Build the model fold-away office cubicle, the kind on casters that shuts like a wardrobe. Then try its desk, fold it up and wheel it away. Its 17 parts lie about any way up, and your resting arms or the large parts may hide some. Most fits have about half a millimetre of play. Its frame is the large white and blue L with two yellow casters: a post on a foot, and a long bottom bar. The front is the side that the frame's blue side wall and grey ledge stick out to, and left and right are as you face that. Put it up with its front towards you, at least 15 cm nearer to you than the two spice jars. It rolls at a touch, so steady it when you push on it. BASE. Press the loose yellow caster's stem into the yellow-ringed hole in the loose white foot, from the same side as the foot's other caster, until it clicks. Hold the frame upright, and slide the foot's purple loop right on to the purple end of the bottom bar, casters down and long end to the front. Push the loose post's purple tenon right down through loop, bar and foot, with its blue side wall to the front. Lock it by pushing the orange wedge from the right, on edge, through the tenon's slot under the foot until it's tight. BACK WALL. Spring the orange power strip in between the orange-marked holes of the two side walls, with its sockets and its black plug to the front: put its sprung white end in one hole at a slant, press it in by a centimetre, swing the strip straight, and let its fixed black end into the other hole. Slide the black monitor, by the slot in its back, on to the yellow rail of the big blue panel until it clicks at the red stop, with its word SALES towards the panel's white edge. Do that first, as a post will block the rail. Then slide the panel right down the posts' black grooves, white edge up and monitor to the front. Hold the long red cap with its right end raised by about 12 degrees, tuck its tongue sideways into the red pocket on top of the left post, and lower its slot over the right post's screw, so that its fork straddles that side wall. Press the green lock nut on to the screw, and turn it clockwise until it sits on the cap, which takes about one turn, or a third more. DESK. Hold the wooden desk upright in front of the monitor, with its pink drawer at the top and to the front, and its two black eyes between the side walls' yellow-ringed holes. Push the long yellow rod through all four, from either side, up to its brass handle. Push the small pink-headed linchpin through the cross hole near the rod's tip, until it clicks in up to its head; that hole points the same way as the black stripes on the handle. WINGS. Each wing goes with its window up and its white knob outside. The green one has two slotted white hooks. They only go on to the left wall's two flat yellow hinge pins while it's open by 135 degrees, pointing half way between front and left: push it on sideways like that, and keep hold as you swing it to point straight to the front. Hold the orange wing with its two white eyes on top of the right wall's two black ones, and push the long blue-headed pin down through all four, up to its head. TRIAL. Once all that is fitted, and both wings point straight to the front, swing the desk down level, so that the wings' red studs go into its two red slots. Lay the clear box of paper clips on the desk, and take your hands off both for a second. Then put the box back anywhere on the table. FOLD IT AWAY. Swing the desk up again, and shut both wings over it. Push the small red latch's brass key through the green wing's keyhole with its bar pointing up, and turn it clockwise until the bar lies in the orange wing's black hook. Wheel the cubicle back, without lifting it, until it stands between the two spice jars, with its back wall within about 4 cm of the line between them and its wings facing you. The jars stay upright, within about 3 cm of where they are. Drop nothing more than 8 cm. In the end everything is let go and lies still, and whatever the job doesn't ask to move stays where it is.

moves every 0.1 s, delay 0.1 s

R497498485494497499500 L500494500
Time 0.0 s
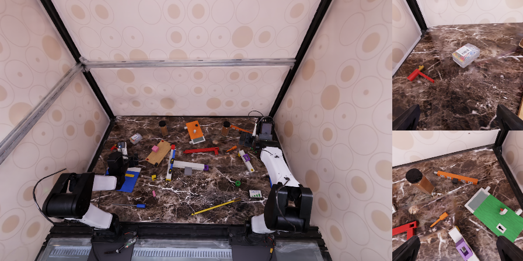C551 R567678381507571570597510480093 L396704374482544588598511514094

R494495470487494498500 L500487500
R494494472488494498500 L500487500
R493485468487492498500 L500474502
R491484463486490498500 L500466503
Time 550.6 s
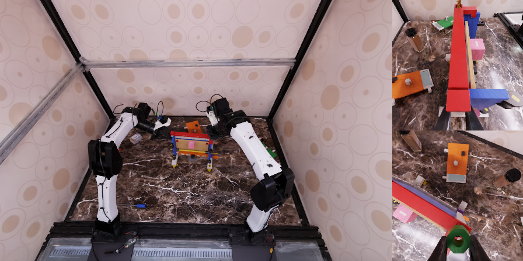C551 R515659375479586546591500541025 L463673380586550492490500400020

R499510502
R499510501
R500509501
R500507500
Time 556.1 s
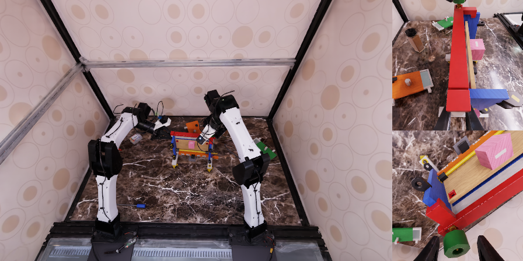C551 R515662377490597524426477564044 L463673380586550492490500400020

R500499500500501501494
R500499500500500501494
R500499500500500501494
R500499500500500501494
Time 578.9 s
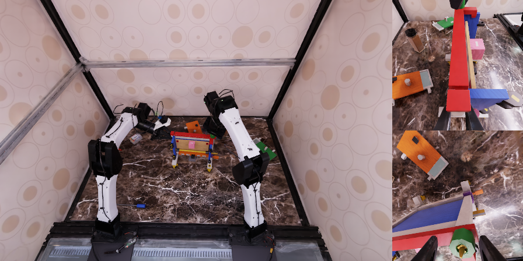C551 R514665376490597521596515475050 L463673380587549492490500400020

R501499501506445487500
R501497501505465492500
R501497501503482496500
R500497501503490498500
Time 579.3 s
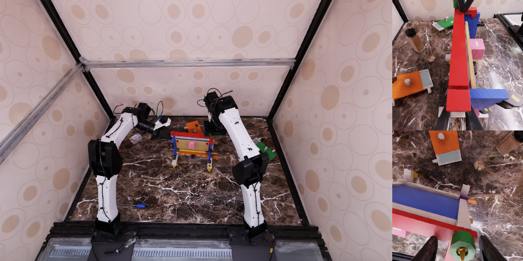C551 R514665376490598520598506518050 L463673380587549492490500400020

R500497501502494499500
R500497501502496499500
R500496502
R500496501
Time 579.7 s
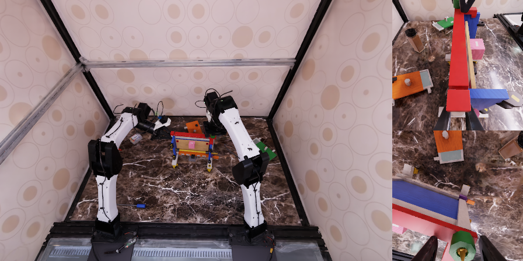C551 R514665376490598520597505524050 L463673380587549492490500400020

R501496502
R500496501
R500496501
R499497501
R500497501
R500497501
R500497501
R500498500
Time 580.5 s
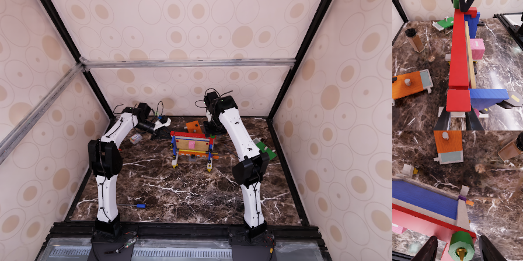C551 R514664376490597521597504524050 L463673380587549492490500400020

hold
hold
R500501499499501500495
R500501499499501500495
R500501499499501500494
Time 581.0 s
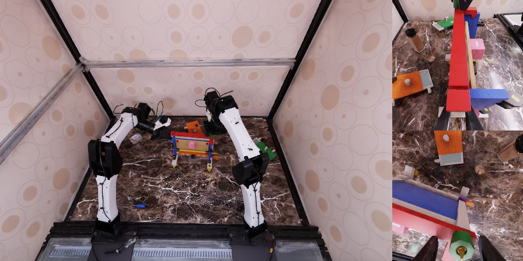C551 R514664376490597522597505524046 L463673380587549492490500400020

R500501499499500500494
R500501499499500500494
R500501499499500500494
R500501499499500500494
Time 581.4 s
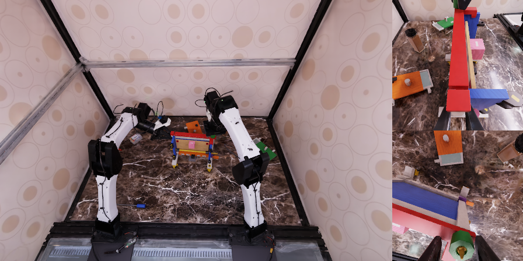C551 R514664376490597522597505524039 L463673380587549492490500400020

R500501499500500500494
R500501499500500500494
R500501500500500500494
R500500500500500500494
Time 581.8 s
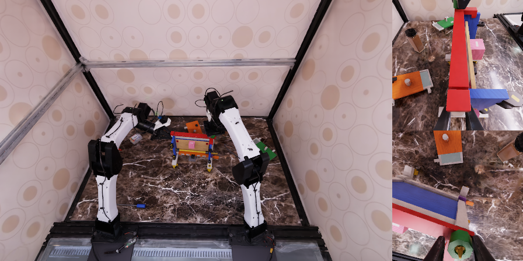C551 R515664376490597521597504524030 L463673380587549492490500400020

R500500500500500500494
R500500499500500500494
R500500500500500500495
R500501500500500500495
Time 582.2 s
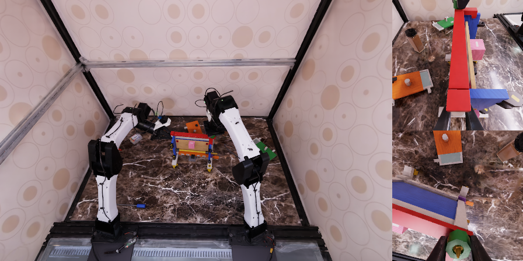C551 R515664376491597521597504524027 L463673380587549491490500400020

R500500499500500500507
hold
hold
hold
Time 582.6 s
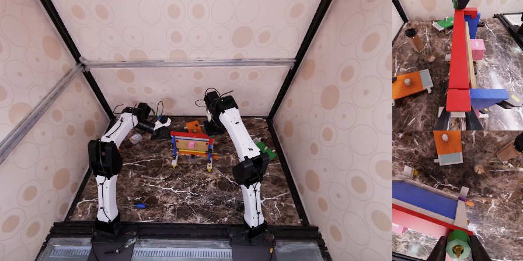C551 R515664376490597522597504523027 L463673380587549491490500400020

R500500500499508502500
R500500500498517504500
R500500499497524506500
R500502500497527507500
R499503500497529507500
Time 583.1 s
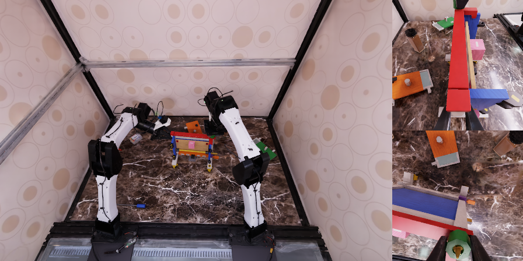C551 R515664376491597522599507507027 L463673380587549491490500400020

R498503500496531508500
R500500500500500500500
R500500500500500500500
hold
